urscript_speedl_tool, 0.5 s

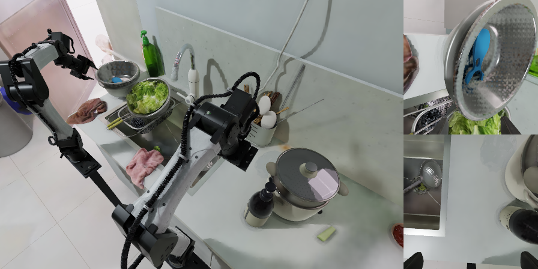R 83 520 357, 24 91 34, 80 1 -60, 92. L -550 626 915, 30 81 51, 43 -59 68, 49. Camera 812, -1 77 63, 100 1 0

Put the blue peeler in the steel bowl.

speedl(in_tool([0.000, 0.000, 0.000, 0.00, 0.00, 0.00]), a=5) # right
rq_move(3) # right
speedl(in_tool([0.000, 0.001, -0.001, -0.01, 0.00, -0.01]), a=5) # left
rq_move(119) # left
